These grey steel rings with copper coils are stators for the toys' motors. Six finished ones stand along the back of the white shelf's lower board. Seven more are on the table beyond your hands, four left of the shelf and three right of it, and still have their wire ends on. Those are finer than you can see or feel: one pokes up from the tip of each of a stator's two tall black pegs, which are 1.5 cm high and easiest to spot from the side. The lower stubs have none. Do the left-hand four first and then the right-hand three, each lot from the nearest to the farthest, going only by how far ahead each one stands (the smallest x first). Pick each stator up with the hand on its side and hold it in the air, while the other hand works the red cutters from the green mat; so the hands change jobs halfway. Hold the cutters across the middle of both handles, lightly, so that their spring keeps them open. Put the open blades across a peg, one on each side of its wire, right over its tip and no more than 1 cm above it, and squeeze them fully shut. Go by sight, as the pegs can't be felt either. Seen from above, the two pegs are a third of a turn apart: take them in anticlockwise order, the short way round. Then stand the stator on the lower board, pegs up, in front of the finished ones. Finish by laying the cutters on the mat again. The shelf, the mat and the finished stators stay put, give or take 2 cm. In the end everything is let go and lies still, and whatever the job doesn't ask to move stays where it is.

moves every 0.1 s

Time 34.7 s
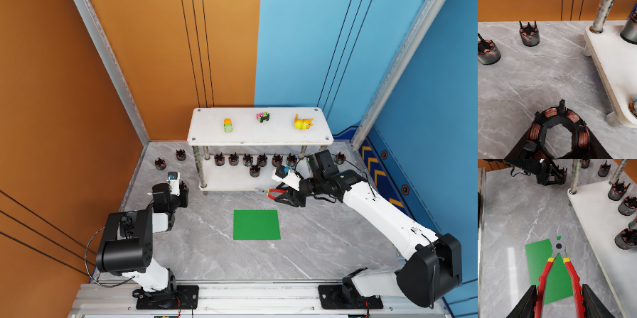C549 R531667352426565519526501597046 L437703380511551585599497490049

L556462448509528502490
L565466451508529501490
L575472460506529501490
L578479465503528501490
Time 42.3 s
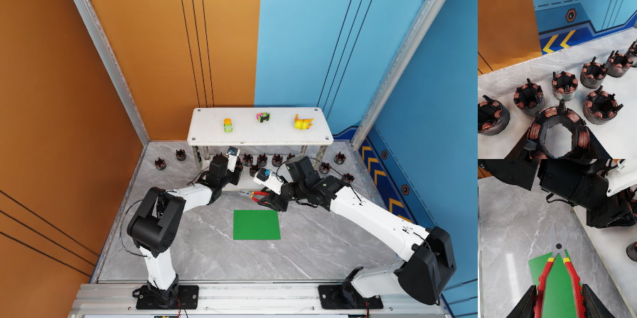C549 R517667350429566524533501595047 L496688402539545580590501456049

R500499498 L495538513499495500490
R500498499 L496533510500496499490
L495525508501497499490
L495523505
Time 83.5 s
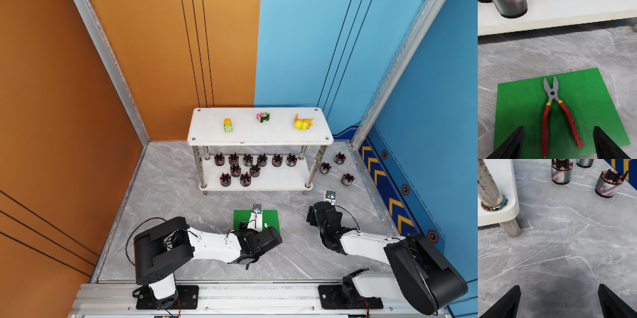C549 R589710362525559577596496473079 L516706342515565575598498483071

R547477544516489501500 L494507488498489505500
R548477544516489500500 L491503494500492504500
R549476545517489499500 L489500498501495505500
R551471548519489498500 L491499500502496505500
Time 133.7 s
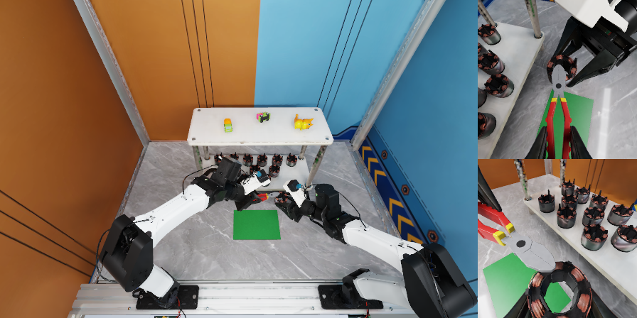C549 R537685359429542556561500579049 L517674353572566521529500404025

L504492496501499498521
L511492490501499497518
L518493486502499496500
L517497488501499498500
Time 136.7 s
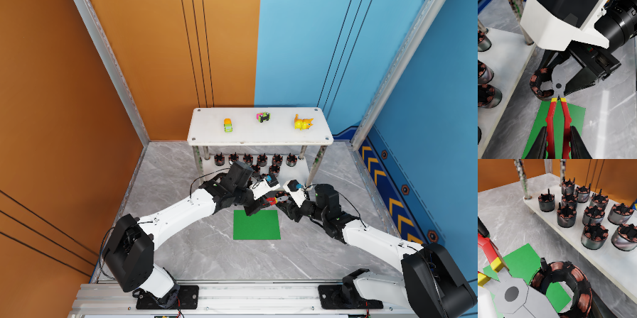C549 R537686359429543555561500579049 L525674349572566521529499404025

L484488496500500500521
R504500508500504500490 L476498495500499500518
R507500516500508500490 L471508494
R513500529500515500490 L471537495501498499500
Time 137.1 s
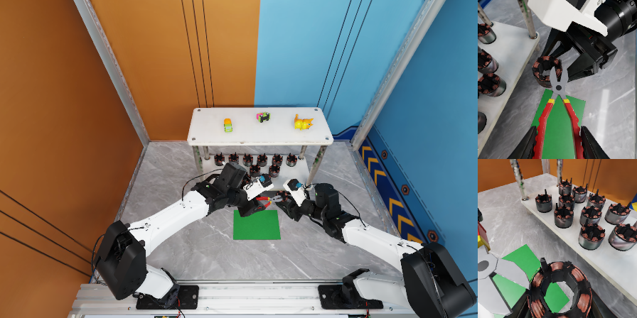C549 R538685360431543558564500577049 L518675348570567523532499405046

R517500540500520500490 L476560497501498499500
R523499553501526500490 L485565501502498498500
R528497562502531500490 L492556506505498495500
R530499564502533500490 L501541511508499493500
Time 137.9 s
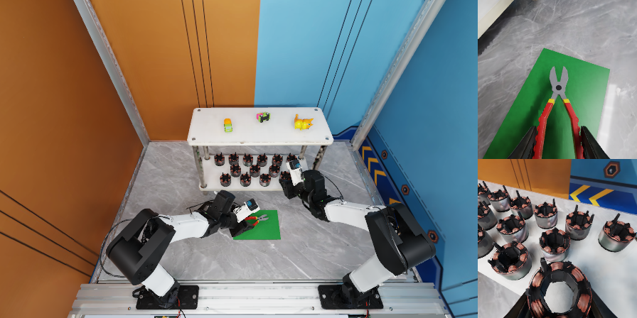C549 R547693388463546581591501541049 L510709346569567526536498407046

R508528515503507501490 L504519505505501494500
R506519510504505501490 L504515504504501496500
R506515506504504501490 L503511502503501498500
R506510502503503500490 L502509501502501499500
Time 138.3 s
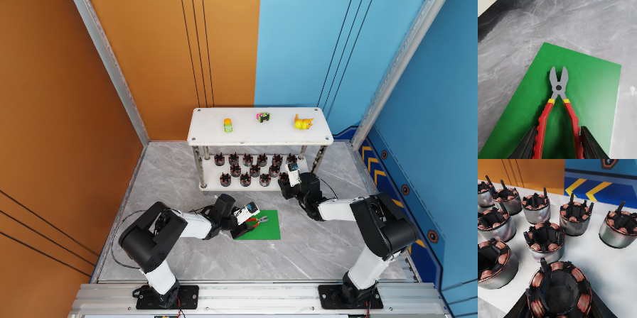C549 R547698392465544583592501539049 L511714347570566527536499407046

R506509499502502500490 L500510500501501501500
R507508498 L499510500
R507509497 L498507500
R507511496 L499504500
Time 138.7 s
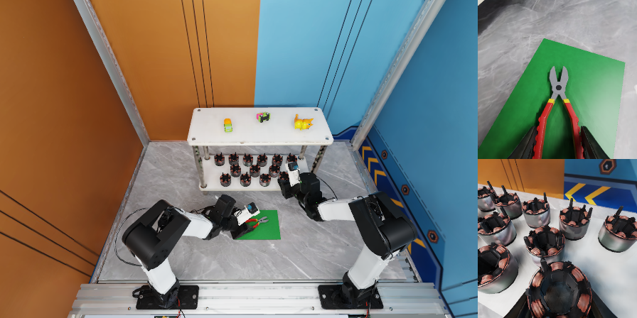C549 R547698392465542584592501538049 L511716347570566526536499407046

R507512496 L499503501
R507511497 L499503501
R505506499 L499503500
R503502500 L499503500
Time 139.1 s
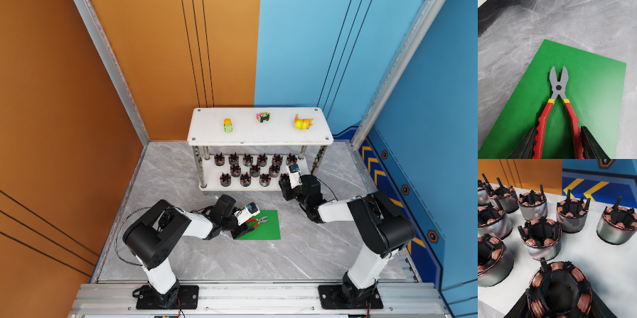C549 R549700392466543584593500537049 L511716348570566527537499407046

R502502500 L498503499
L498503499
L498502498
L499502498
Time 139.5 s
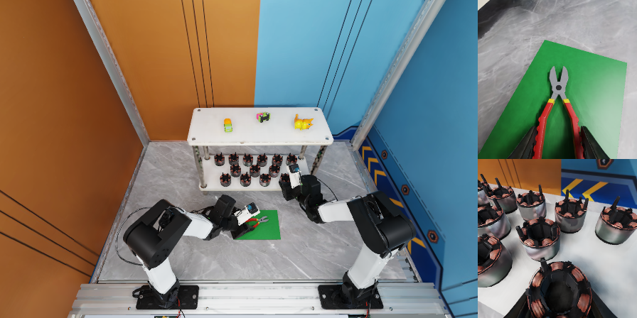C549 R549700392466543584593500537049 L512716348570566527536500407046

L499502498
L498502498
L498502498
L499502498
L499502498
L499502498
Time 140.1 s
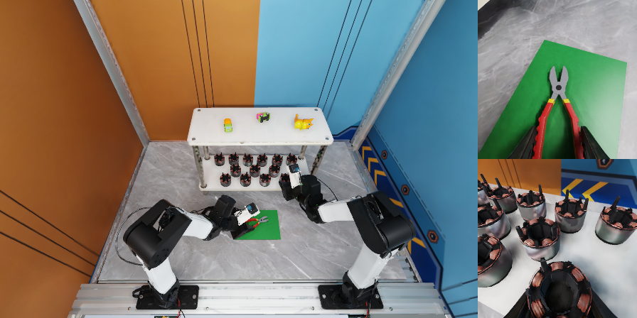C549 R549700392466543584593500537049 L511716348570566528536501407046

R500501499500500500516 L498502499499500500524
R500501499500500500516 L499502498499500500524
R500501499500500500515 L499501499499500500513
R500505498
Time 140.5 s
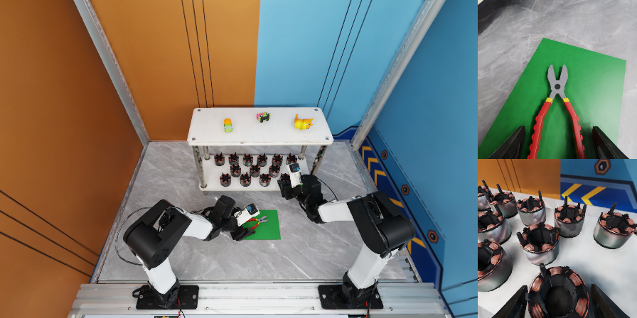C549 R549698392466540585593500537064 L511717347570566527536500407069

R500507497497500499500
R500507497497500499500
R503502489497500499500 L499492499
R506497481497500499500 L497484498
R511486468 L494470497
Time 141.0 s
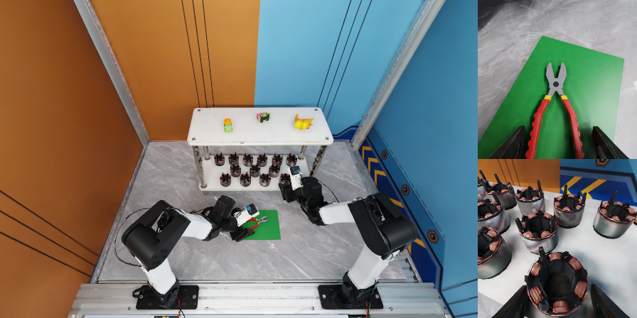C549 R550700389467544584593500536064 L510716346569567526536499407069

R513470461 L492457498
R515466456 L487450498
R516471454 L483450497
R515485459497500499500 L481461495
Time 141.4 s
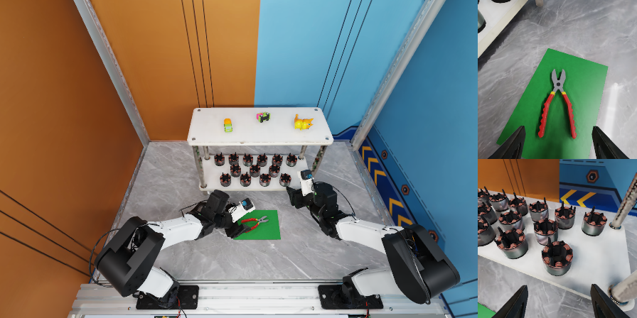C549 R555688376467538586593500536064 L505703345570566528537500407069

R513495464495499498500 L483469493
R508504477494499498500 L491480495
R504508486494499498500 L497485497
R501509493495499499500 L502487501501503498500
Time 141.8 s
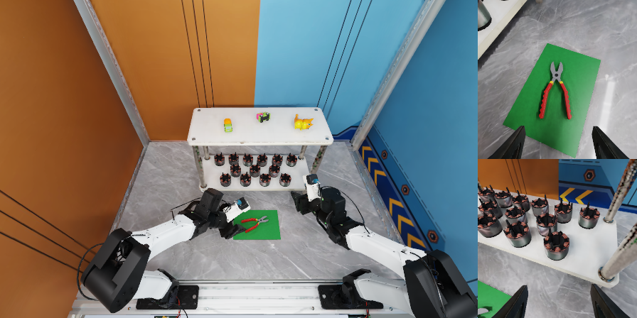C549 R558686370467541585593500536064 L501701343568569525537498407069

R500506495497499499500 L503485504503502497500
R499503496 L504484506504501497500
R499502496 L505484506504501497500
R499501497 L504485506504501497500
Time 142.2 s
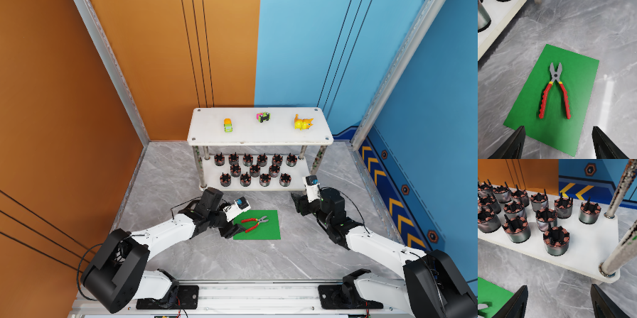C549 R558688369468543584593500536064 L502699343569568525536498407069

R499499498 L503488504503501497500
R499498499 L501494502
R499498500
R499498500
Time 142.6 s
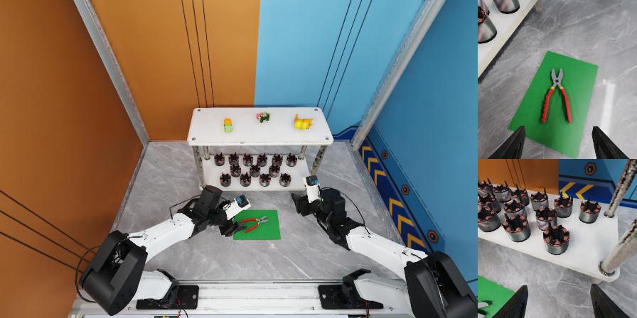C549 R559688369468543584593500536064 L502697344570566526535499406069

hold
hold
hold
hold
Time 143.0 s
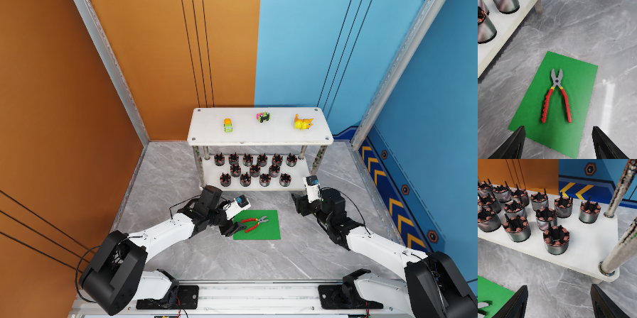C549 R559688368468543584593500536064 L502697344570566526535499406069

hold
hold
hold
hold
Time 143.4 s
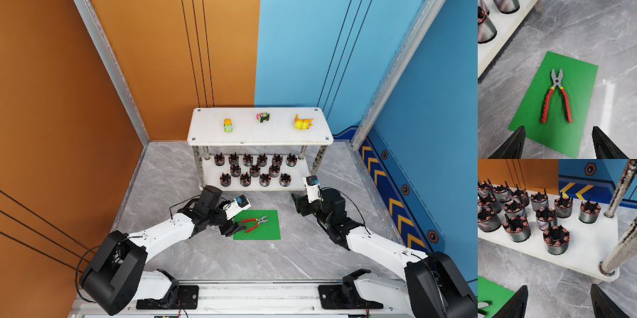C549 R559688368468543584593500536064 L502697344570566526535499406069

hold
hold
hold
hold
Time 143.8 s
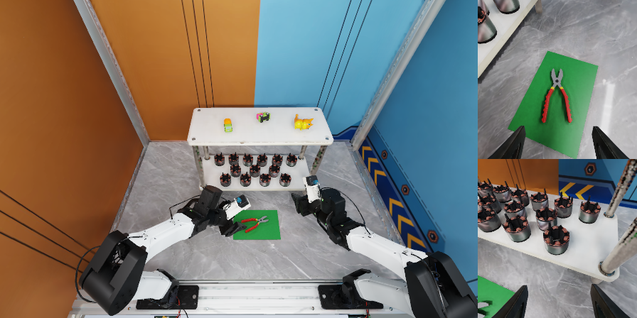C549 R559688368468543584593500536064 L502697344570566526535499406069

done
